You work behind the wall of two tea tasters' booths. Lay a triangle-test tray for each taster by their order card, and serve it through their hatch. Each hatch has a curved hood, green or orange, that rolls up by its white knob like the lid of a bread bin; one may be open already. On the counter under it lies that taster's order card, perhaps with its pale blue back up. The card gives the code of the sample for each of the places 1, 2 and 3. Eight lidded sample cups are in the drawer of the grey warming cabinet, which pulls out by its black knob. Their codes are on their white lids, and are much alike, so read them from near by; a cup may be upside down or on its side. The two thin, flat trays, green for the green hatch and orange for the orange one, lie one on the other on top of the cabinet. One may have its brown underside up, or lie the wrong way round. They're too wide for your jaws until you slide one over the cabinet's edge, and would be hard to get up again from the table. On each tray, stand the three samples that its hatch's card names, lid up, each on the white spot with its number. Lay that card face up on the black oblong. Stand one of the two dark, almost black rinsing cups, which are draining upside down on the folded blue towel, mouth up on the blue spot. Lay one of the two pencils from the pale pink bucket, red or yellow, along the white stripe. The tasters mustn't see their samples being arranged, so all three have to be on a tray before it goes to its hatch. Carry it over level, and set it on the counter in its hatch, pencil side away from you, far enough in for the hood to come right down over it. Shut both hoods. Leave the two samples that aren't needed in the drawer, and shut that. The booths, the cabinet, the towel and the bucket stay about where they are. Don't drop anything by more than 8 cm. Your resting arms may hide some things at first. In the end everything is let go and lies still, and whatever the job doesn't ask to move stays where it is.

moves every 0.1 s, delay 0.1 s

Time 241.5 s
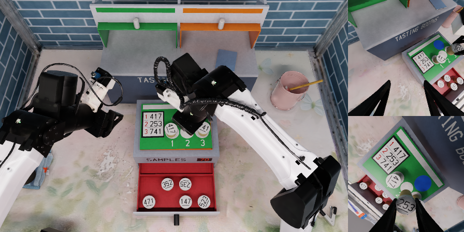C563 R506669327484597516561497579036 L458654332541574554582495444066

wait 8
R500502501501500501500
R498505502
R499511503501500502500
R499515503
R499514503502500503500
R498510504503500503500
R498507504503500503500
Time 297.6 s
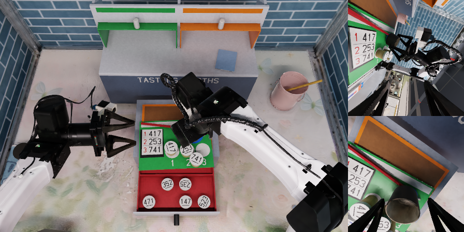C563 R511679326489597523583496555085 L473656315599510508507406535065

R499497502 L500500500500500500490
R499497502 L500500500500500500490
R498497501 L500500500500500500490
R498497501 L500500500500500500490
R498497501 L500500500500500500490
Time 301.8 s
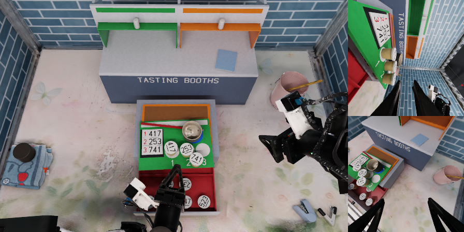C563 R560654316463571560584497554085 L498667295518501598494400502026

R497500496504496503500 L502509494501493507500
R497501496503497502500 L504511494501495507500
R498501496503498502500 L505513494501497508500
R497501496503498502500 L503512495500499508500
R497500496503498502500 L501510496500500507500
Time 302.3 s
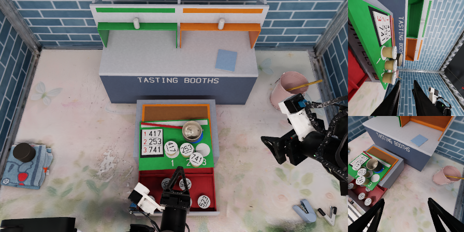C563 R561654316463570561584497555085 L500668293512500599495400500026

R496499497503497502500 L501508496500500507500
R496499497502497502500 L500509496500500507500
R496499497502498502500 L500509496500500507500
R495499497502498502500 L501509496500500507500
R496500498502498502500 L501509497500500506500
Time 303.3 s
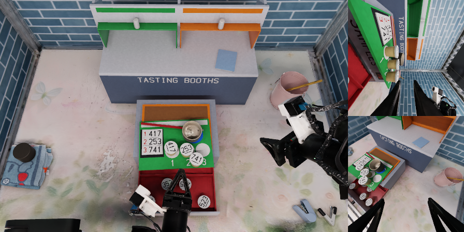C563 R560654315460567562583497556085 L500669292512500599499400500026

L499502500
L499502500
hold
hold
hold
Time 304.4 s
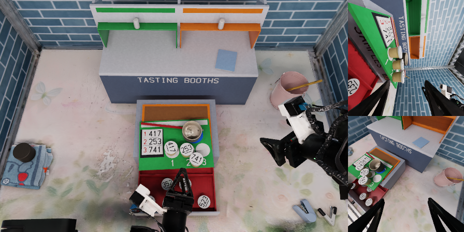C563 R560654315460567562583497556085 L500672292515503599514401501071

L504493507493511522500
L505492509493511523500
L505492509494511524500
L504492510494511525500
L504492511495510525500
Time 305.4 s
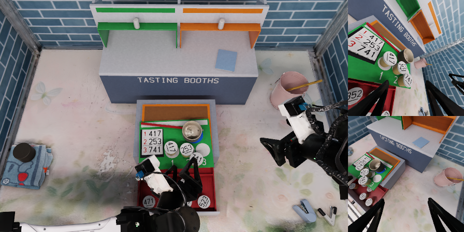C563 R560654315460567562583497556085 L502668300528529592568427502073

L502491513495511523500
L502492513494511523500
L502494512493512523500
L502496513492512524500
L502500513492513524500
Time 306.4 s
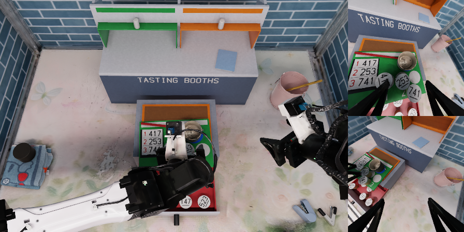C563 R560654315460567562583497556085 L506666311525559576596476487073

L501496514489514521500
L499496509492511515500
L499495508494509514500
L498495508495508513500
L500493512496507512500
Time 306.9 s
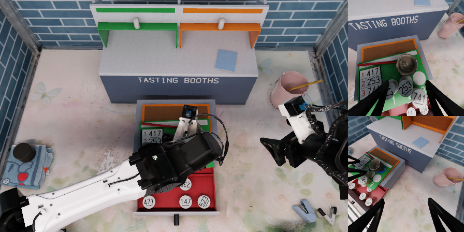C563 R560654315460567562583497556085 L508666316520572566597497474073

L498493510497505508500
L498492508498503505500
L500491508499502503500
L502490508
L503490510
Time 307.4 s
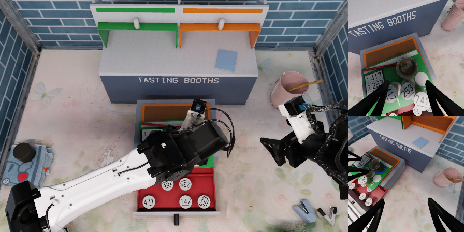C563 R560654315460567562583497556085 L509665318516576562595506468073

L504489510501499497500
L504489510501498497500
L502490508502498496500
L501491507502498497500
L500491506501498497500
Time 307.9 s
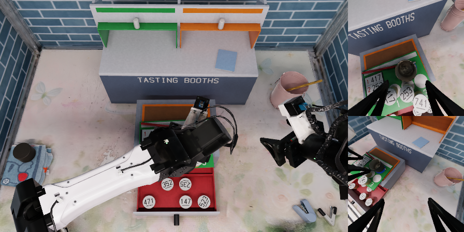C563 R560654315460567562583497556085 L510665319516577562594507467073

L500491506501498497500
L500491506501498497500
L501492506501498497500
L501494504
L501497502
hold
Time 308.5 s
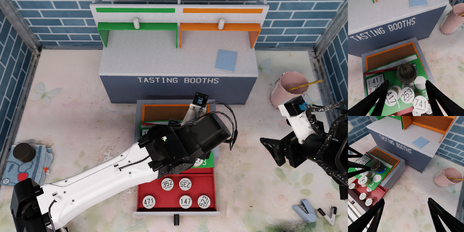C563 R560654315460567562583497556085 L510663321517576563595505469073

hold
hold
L501503503500500499500
L503505506501501498500
L504511511
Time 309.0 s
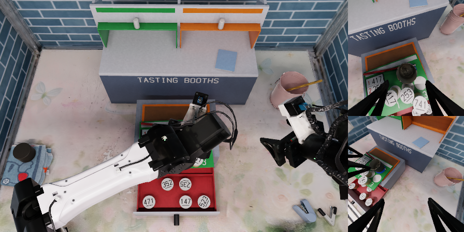C563 R560654315460567562583497556085 L510663321517576563595505469073

L506517513
L505518510
L505519508
L504517505
L503513504
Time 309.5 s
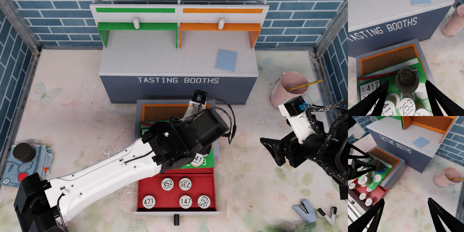C563 R560654315460567562583497556085 L511667325517575563595503470073

L502513503
L502513503
L501514503
L501513503
L500512501500501502500
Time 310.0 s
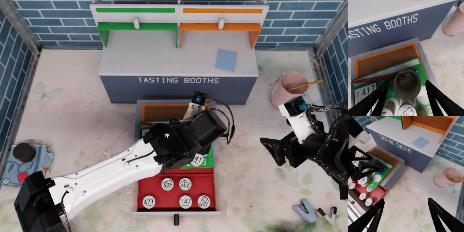C563 R560654315460567562583497556085 L511671326518575563595503470073

L500512500
L499510500
L499508500
L500507500
L500506500
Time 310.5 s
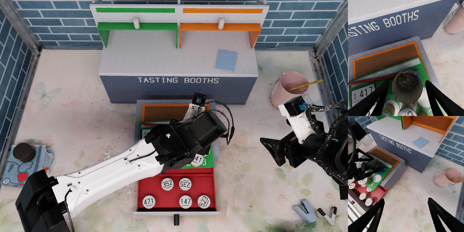C563 R560654315460567562583497556085 L511672327517576563595503470073

L499506500
L499505500
L500503500
hold
hold
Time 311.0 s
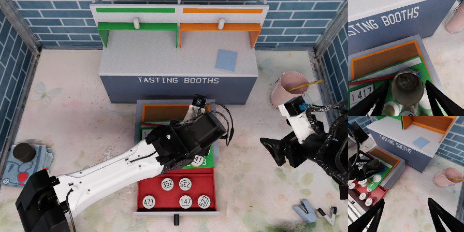C563 R560654315460567562583497556085 L511674326517576563595504469073

hold
hold
hold
R500500500500500500495 L499500500500500500495
R500500500500500500495 L499500500500500500495
R500500500500500500490 L500499500500500500490
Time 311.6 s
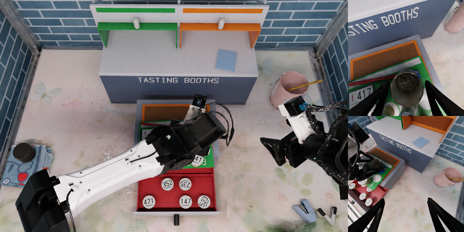C563 R560654315460567562583497556083 L511674327517576563595504469070

R500500500500500500490 L500498500500500500490
R500500500500500500490 L500498500500500500490
R500500500500500500490 L500498500500500500490
R500500500500500500490 L500498500500500500490
R500500500500500500490 L500498500500500500490
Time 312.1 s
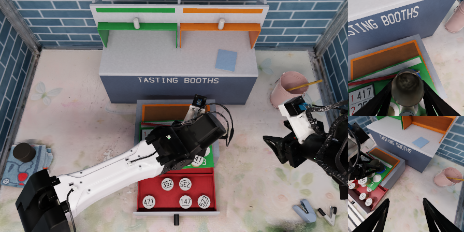C563 R560654315460567562583497556066 L511674326517576563595505469055

R500500500500500500490 L500498500500500500495
R500500500500500500490 L500498500500500500495
R500500500500500500490 L500498500500500500495
R500500500500500500490 L500498500500500500505
R500500500500500500490
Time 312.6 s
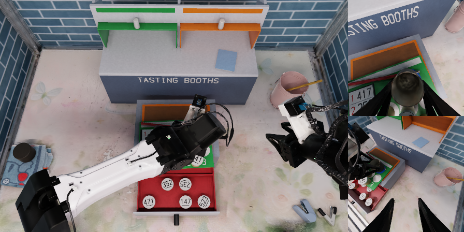C563 R560654315460567562583497556046 L511674326517576563595505469055

R500500500500500500490
R500500500500500500490
R500500500500500500491 L501498501
R500500500500500500495
hold
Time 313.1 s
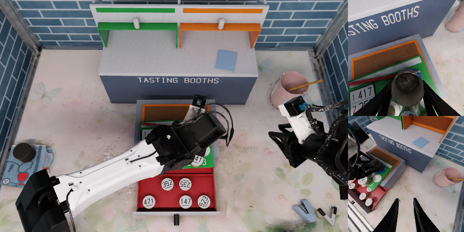C563 R560654315460567562583497556029 L511674326517576563595505469055

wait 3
R496501502500498500500
R491501503501496499500
R481503506501493499500 L499496499500500501500
R474505510501489498500 L497492498499500502500
R468507514502487498500 L493483496498500503500
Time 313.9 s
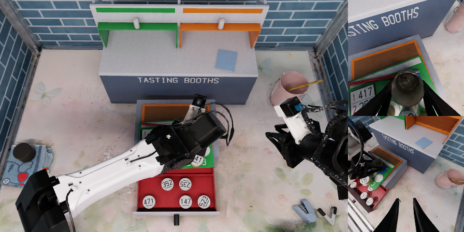C563 R557654315458568560580497560028 L511673326517576563595505469055

R467507516502487498500 L488476494497501505500
R465506516503486498500 L482475496498504504500
R464506516503485499500 L478476497499506502500
R463505516503485499500 L470480497499508500500
R461503516504484499500 L466478495500509498500
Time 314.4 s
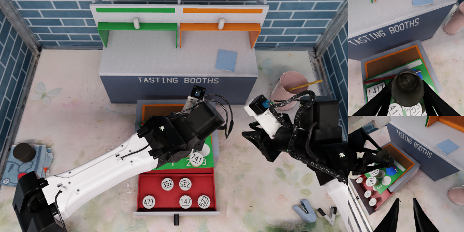C563 R543660318448571548566498575028 L508665328517576562594507466055

R459500516505483499500 L463483493500510498500
R459497517506483500500 L465487493501511497500
R458496517505483500500 L465492492501512497500
R458498515504482500500 L466495492501512498500
R456499514504481501500 L465495492501511497500
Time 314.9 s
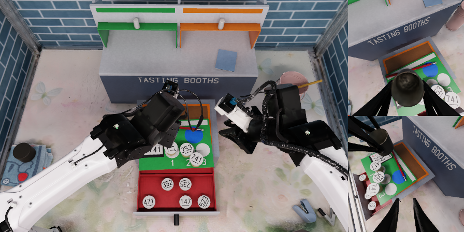C563 R528666322442574535549497587028 L491660328522577560591507459055

R456501512503481501500 L465495492501511497500
R465498509503486502500 L476496493501510497500
R465498509502486502500 L477497492501510497500
R466498509502486502500 L479498492501510497500
R466499509501486502500 L477501492500509497500
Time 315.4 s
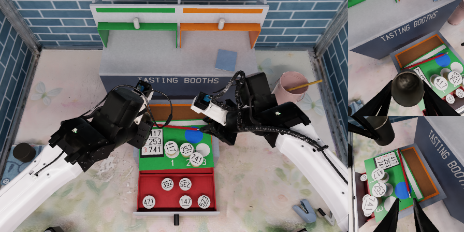C563 R516669326438575524532496595028 L476659327526577559588506452055

R470502505500488501500 L481498492501508497500
R475502502499489501500 L486498492501508497500
R478500502499490501500 L490500491501507498500
R480500502499491502500 L491501492500506498500
R482500500499493502500 L493501492500506498500
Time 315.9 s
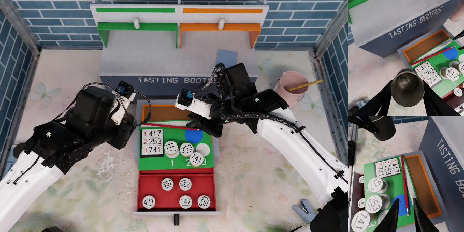C563 R507671329437575517521496598028 L466659327529576558586507449055

R484500499498493502500 L494501493500505497500
R484500499498494501500 L495502492500505498500
R485499500499494501500 L496502491500504498500
R486500499499495501500 L497501492500503498500
R487500500499496502500 L496501493500502497500
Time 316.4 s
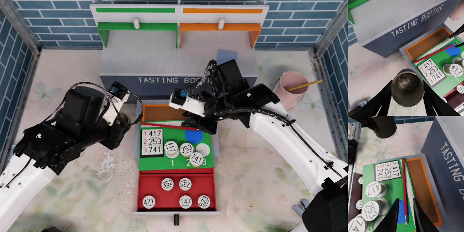C563 R504672330436576514516496599028 L463658327530576558584507447055

R489500500498497502500 L498501493499502497500
R490499500498497502500 L500502493499502497500
R491498500499497502500 L503502493499502498500
R491497499499497502500 L503502493499502498500
R492498498499497502500 L503502493499502498500
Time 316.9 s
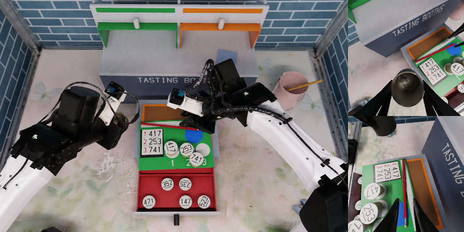C563 R503672330436576513515496599028 L461658327530576558585507447055

R492498498499497502500 L503502493500502498500
R493499498499498502500 L503501494
R496499499 L503500496
R498500500 L503498499
hold
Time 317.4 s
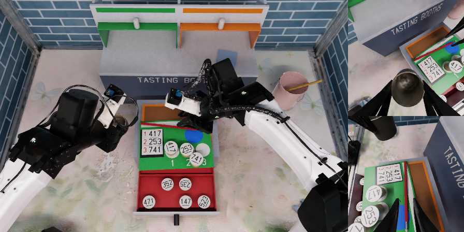C563 R501672330434575511513497599028 L461659325532576557584505446055

hold
hold
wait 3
R497502502
R493505503501500500500
R488513504502499501500
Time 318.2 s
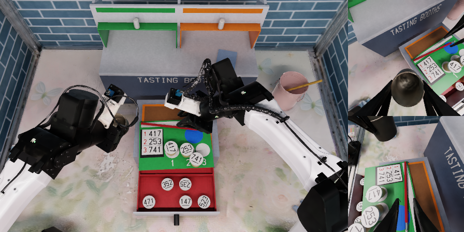C563 R500672330434575510512497599028 L462659325532575557584505446055

R486517504
R489516504
R494519502
R497519502
R499517502
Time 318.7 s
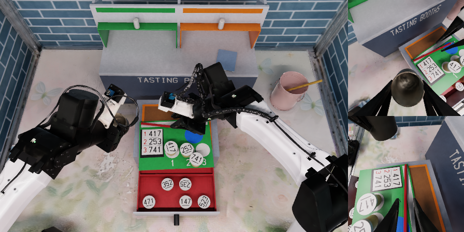C563 R496676330433573510510496599028 L462659325532575558584505446055

R499517501
R500516501
R500517500
R501517501
R501514501
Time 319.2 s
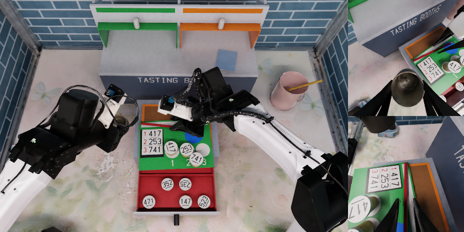C563 R495680331433573510510495599028 L462659325532575558584505446055

R502514499499501498500
R503514498498501497500
R503513498498501497500
R503512498498501497500
R503510498
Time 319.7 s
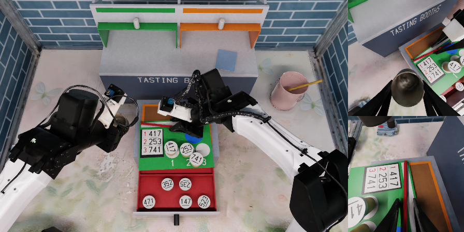C563 R495682331433573510510496599028 L462659325532575558584505446055

R503509497
R503508497
R503508497
R503508498
R503506499
R503505500
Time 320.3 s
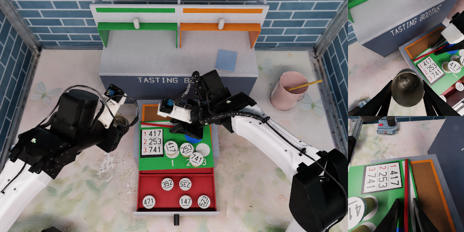C563 R495683330433574509510497599028 L462659325532575558584505446055

R502505500
R502504500500501499492
R503504500500501499492
R503504500500501499485
R503504501500501498486
R504504502501501498489
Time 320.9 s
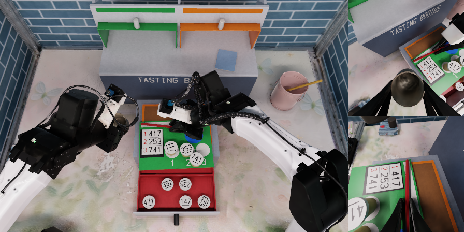C563 R495683329432573508509498600012 L462659325532575558584505446055

R504504503501502497493
R504504503501502497494
R504504503501502497495
R504504503501502497495
R504504503501502497494
R504504503501502497494
R504502502500502497494
R504500501500502497494
R506498500499498497494
R507496499499495496494
R508495501499490497494
R507495501498487498494
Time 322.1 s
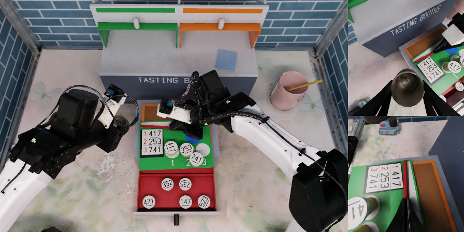C563 R495683330433574507507497600007 L462659325532575558584505446055

R506498502498488499494
R505499502498491500494
R504500502499494501494
R503500503499496501494
R502500504498497501494
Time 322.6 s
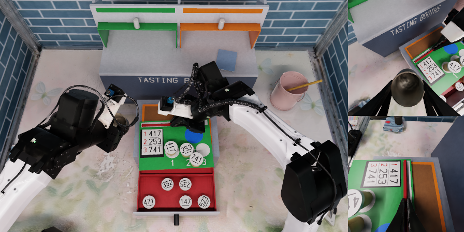C563 R496683332434575502497495600007 L462659325532575558584505446055

R502501505
R502501505
R503501503
R503500503
R503500503
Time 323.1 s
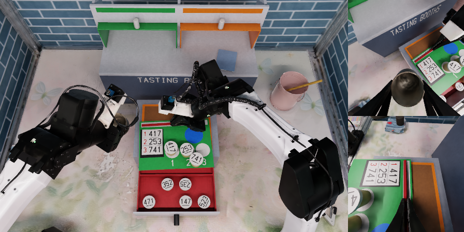C563 R496683333433574500495496600007 L462659325532575558584505446055

R502500503
R502500503
R502500503
R503500502
R502500501
hold
